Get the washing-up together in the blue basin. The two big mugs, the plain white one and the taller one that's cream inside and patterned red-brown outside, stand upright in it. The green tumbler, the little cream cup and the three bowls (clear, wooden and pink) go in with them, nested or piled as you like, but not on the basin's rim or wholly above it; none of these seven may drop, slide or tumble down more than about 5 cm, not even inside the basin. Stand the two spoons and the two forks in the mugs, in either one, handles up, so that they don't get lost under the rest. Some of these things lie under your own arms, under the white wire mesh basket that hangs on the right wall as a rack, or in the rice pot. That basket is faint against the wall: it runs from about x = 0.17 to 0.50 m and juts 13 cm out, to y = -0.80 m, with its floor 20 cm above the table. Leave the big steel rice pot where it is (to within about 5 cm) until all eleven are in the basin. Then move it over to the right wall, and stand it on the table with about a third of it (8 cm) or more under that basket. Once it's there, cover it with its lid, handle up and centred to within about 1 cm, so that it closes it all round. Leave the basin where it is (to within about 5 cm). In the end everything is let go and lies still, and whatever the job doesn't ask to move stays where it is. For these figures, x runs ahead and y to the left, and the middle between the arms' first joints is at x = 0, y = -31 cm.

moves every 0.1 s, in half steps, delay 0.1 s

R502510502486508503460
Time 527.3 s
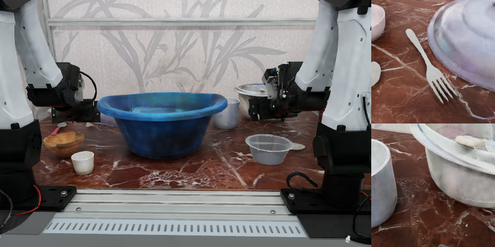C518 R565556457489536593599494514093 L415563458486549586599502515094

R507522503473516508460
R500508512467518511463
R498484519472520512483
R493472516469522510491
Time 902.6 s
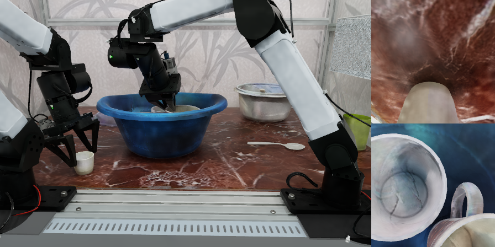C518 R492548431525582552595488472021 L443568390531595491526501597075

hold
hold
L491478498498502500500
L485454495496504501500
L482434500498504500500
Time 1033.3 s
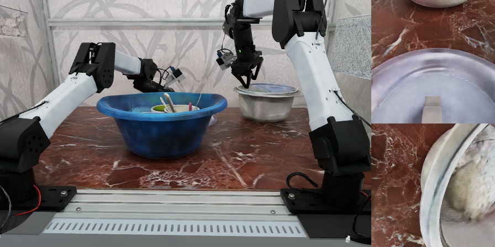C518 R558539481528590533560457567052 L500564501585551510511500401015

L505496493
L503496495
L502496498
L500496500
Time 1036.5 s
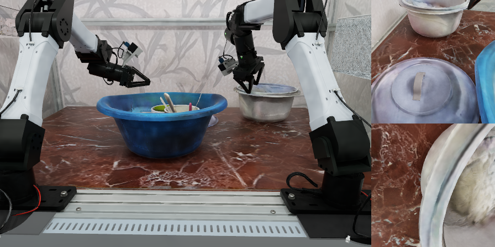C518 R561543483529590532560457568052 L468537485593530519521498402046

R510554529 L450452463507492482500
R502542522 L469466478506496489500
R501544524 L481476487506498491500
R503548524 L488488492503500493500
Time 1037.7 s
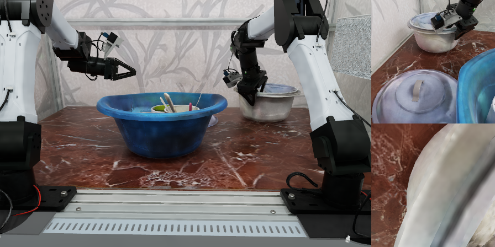C518 R565555488530589534560455566052 L459529478595521525525499403046

R496534509 L491500496
R495530507 L494500499
R493526507 L496500499
R493526506 L496502499
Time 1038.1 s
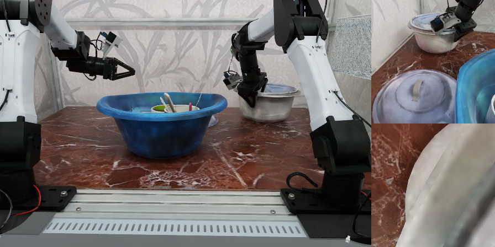C518 R566556488530589534560455566052 L459528478595520525526499403046

R493526506 L496502499
R495526505 L496502499
R495522503
R496512503
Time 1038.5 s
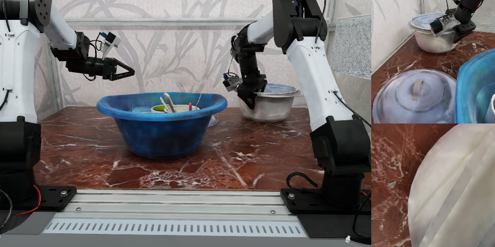C518 R565559489529590533560456567052 L458529478595520525526499403046

hold
hold
hold
hold
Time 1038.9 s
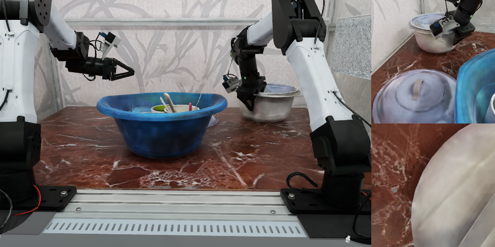C518 R565560489528590533560457567052 L458529478595520525526499403046

R500498500498500500460
R500498500498500500460
R500498500498500500466
R503496504502500498480
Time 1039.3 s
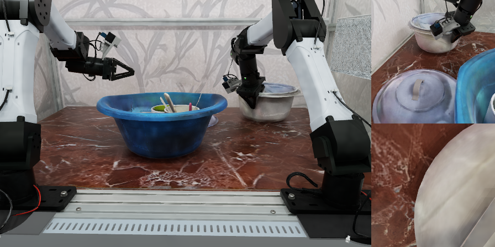C518 R565560489527591532560458568021 L458529478595520525526499403046

R502496502501500496480
R503496504501502496480
R503496504
R505496503
R505496503
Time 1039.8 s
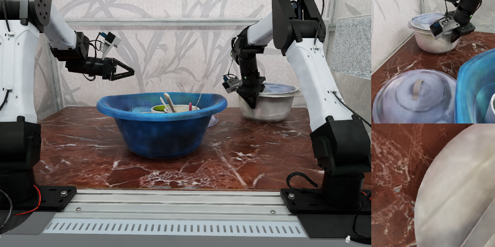C518 R565560489527591532560459568021 L458529478595520525526499403046

R507496503
R507496503
R507496503
R507496503
R507496503
R507496503
R505496503
R504496501
R506498501
R507496503
R504498501
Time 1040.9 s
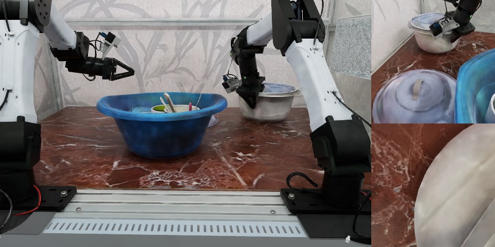C518 R564560489527591532560458568021 L458529478595520525526499403046

hold
hold
R502498502
hold
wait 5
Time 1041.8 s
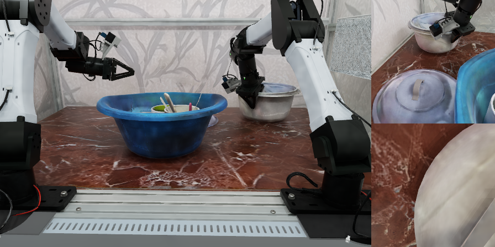C518 R564560489528591532560458568021 L458529478595520525526499403046

hold
hold
R505472493498498500490
R507446484496498501490
R517426472500508502490
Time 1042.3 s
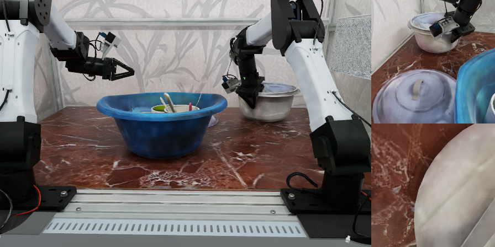C518 R565560489529590532559457568021 L458529478595520525526499403046

R527404464505518503490
R540406445509524504490
R552406424511530504490
R546410434513526502490
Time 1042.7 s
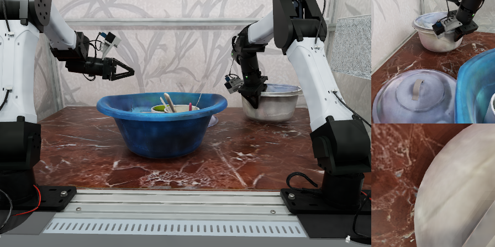C518 R569559482531592526564460566021 L458529478595520525526499403046

R543414438516528501490
R536422446521526502490
R530424449523524503490
R536424444521526504490
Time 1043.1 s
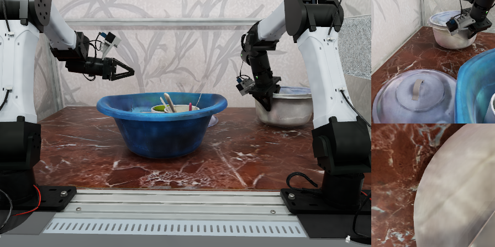C518 R576558469535592519571461559021 L458529478595520525526499403046

R541428443521528502490
R537430452521526502490
R538432447521526502490
R538434445520526500490
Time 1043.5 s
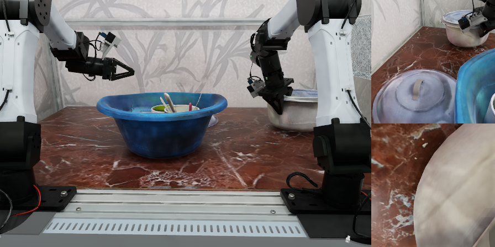C518 R582558459537592514577462551021 L458529478595520525526499403046

R534436448520522500490
R536442448520522500490
R536448454520520500490
R530450467520518498490
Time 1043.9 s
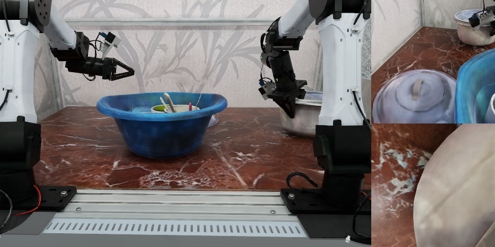C518 R588558448538592510581461544021 L458529478595520525526499403046

R525460481520514498490
R518468490520508498490
R515474493520506498490
R511470496516504499490
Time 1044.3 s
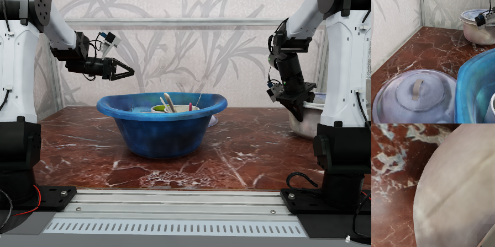C518 R591559444539591512583459538021 L458529478595520525526499403046

R511472496512504500490
R509476496508502500490
R509480494508502500490
R509484492506502501490
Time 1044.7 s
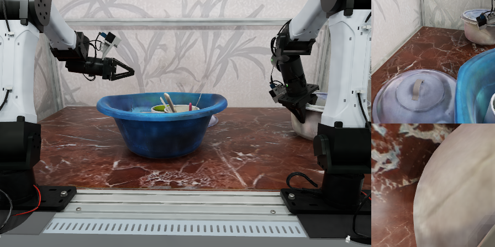C518 R593560443540591513583458537021 L458529478595520525526499403046

R509488492506502501490
R508494490504504501490
R506494491
R505494493
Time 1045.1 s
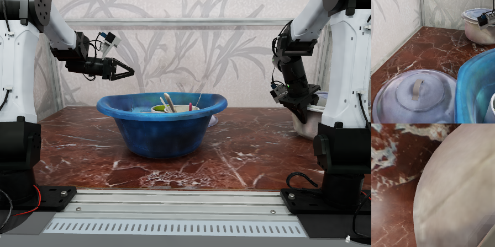C518 R593560442541590515582457536021 L458529478595520525526499403046

R505494493
R505494493
R505494493
R505494493
R503494493
R499494494
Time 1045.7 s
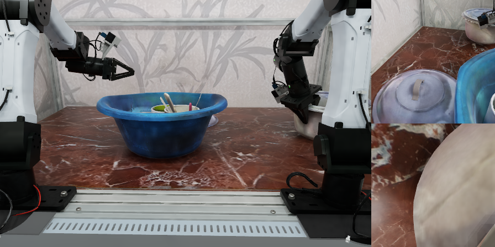C518 R595560442541590515583456535021 L458529478595520525526499403046

R493494497
R491494498
R491494498
R491494498501498504532
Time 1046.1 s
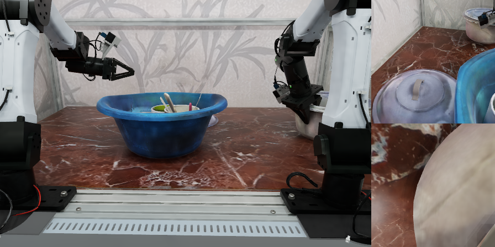C518 R595560442541590515583456535021 L458529478595520525526499403046

R493494497501500504532
R492498500501498504525
R485514499496496509500
R483522497492496510500
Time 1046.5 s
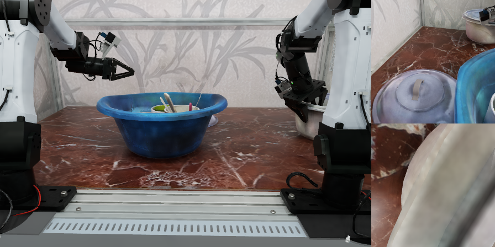C518 R596556442544588518582453532051 L458529478595520525526499403046

R483522497492496510500
R485520497493496507500
R489516498495496507500
R481482487495500503500
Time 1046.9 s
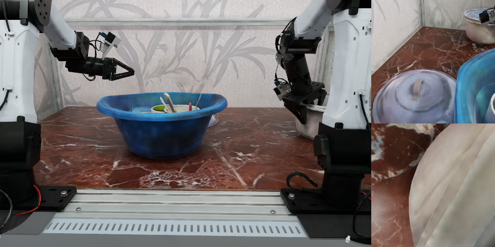C518 R595558442541590516583456533051 L458529478595520525526499403046

R472450475492502502500
R462418475
R457396478
R462390481506502499500
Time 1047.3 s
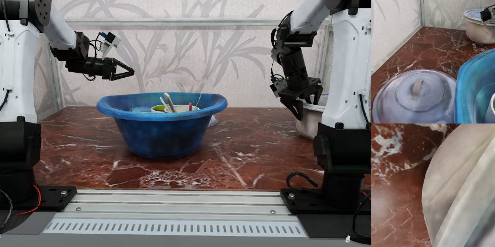C518 R589551441539591513584459535051 L458529478595520525526499403046

R465394480506500499500
R482428479
R492458481
R502480481
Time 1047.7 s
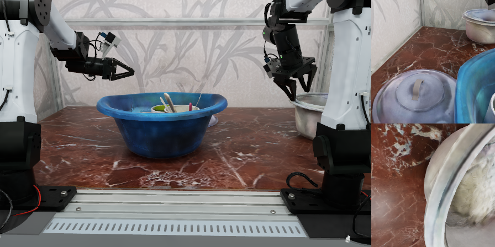C518 R585540440539591515584458535051 L458529478595520525526499403046

R504482489
R503482493
R502482498505502497500
R502482500505502497500
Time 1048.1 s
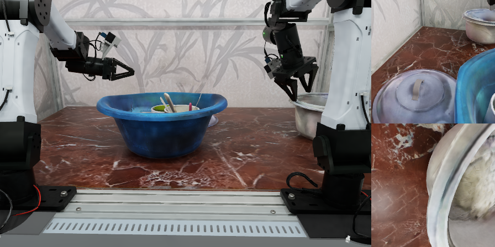C518 R585540438539591514584459535051 L458529478595520525526499403046

R502486500505502497500
R502490502
R502494502
R501498504
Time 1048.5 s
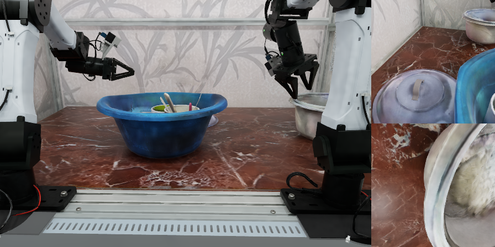C518 R585538438540590515584457534051 L458529478595520525526499403046

hold
hold
hold
hold
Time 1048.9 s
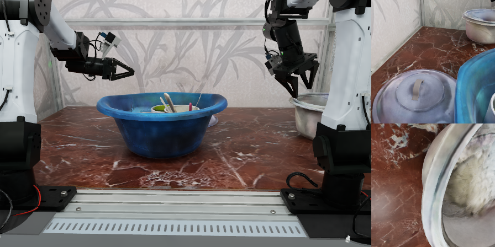C518 R585537438540590516584457533051 L458529478595520525526499403046

hold
R479506517500488512505
R458512533502478522505
R442516546504470530500
R432520557505466534500
R424524566506464538500
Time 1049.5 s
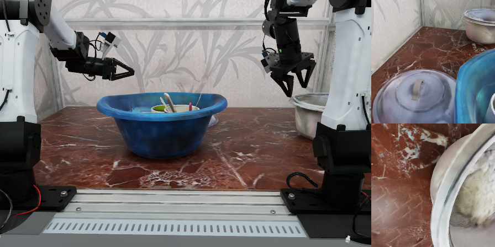C518 R580537442530593521584464540056 L458529478595520525526499403046

R419526572508462539500
R415524574509458543500
R412522577511456543500
R430518559509466533500
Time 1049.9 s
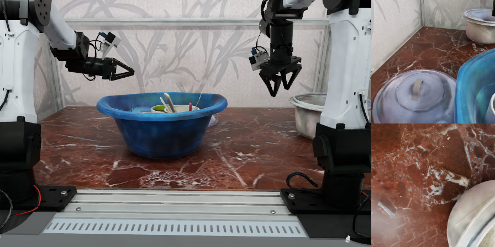C518 R570540451510596527582476552056 L458529478595520525526499403046

R431516561509466533500
R427518562510464537500
R439514553508470531500
R436518556511468533500
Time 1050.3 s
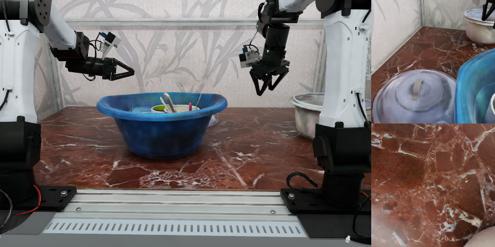C518 R562541459493595531577485562056 L458529478595520525526499403046

R430516559511464536500
R419516572515460542500
R413518577515458544500
R413518573515456544500
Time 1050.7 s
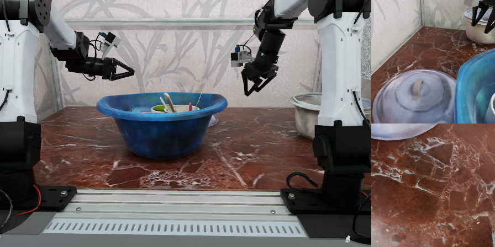C518 R553544467475591533569493572056 L458529478595520525526499403046

R412516571515456546500
R412516567516456548500
R411516563518456547500
R412516561518456547500
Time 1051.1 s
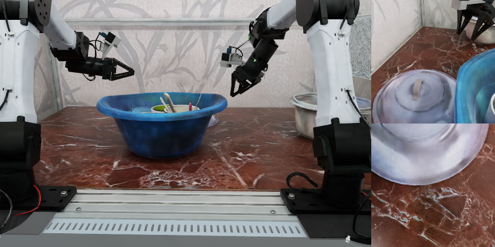C518 R542547477453583531556501583056 L458529478595520525526499403046

R414516558517456545500
R415518554517458545500
R414520548517458545500
R411524543515458546500
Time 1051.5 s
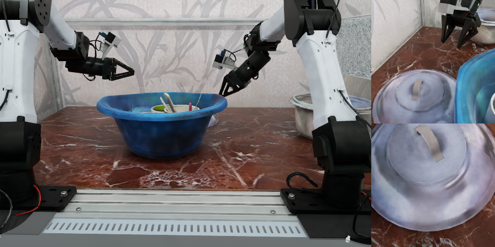C518 R531550487435571527542504591056 L458529478595520525526499403046

R414522538515460544500
R433516524513468536500
R444514513511470533500
R451512512510474531500
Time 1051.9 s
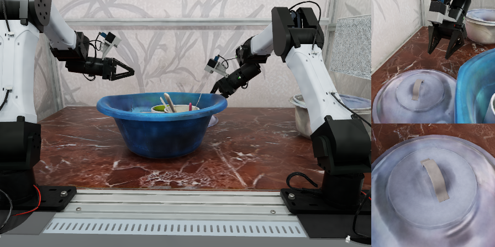C518 R522554492422560521529505596056 L458529478595520525526499403046

R452512516512476530500
R457522509508478527500
R466520503504480522500
R472516502506482519500
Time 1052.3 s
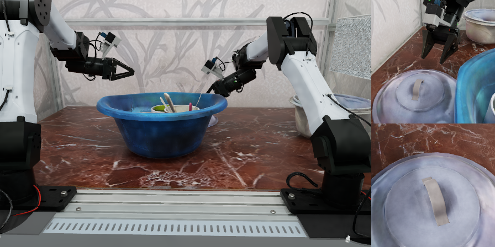C518 R517555495416552518522503598056 L458529478595520525526499403046

R476514501506484517500
R477518498504486518500
R476524501503486516500
R475526499503486516500
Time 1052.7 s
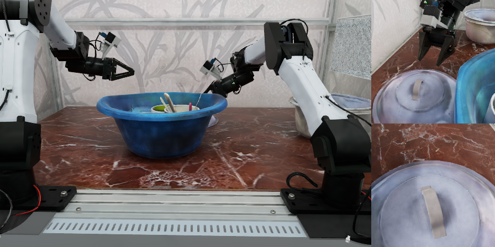C518 R515555497414548516519501598056 L458529478595520525526499403046

R477524498503486516500
R483518495503488514500
R487514497502490512500
R489512496502490512500
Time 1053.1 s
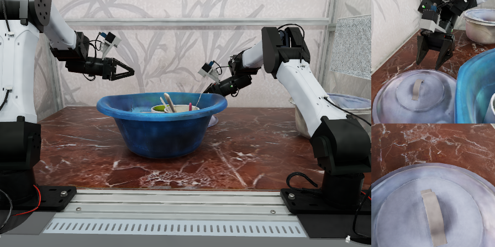C518 R513557497413546515517501599056 L458529478595520525526499403046

R491514494500490510500
R491516494500490510500
R492520491498490511500
R494520491498492509500
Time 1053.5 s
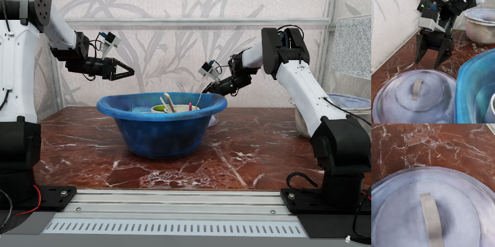C518 R512557497411544513515500599056 L458529478595520525526499403046

R496510493499496506500
hold
R500496498
R502494500
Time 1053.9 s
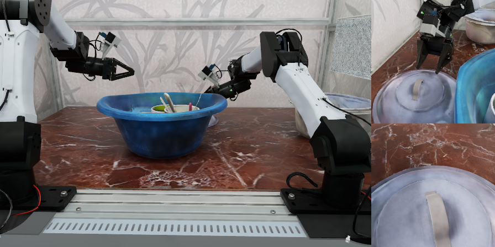C518 R512559496410542511513501599056 L458529478595520525526499403046

R502492500
R502494500
R502494500
R502490502
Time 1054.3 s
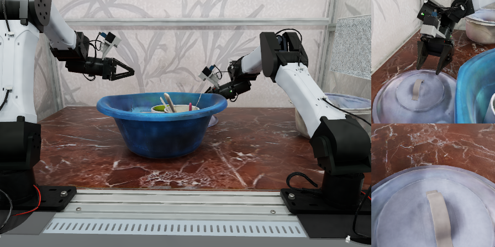C518 R512560496410542511513502599056 L458529478595520525526499403046

R500488502
R500488502
R500488502
R500488502
R500488502
R500490502
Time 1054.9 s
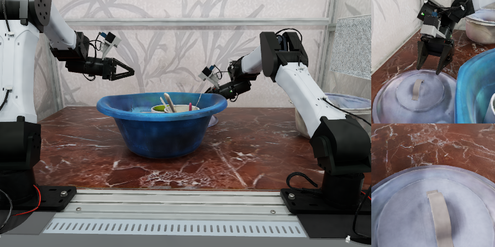C518 R512559496410542511513501599056 L458529478595520525526499403046

R502496502
hold
hold
hold
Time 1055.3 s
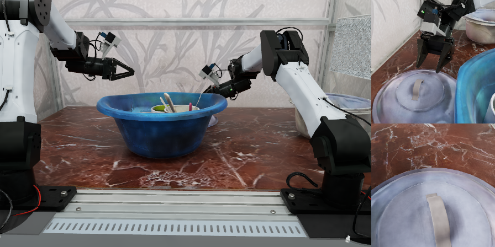C518 R512558496410541511513501599056 L458529478595520525526499403046

R484508509498508498500
R467510519498516498500
R467508519500514498500
R458504517502508500500
R463502518506504501500
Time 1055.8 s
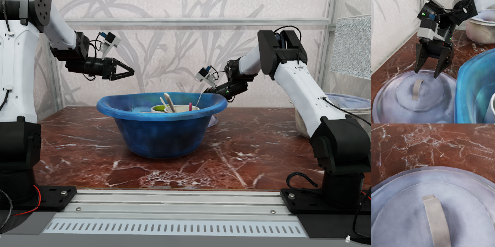C518 R507560497411543515518503598056 L458529478595520525526499403046

R469506517506504501500
R473510516
R474516513
R476520511
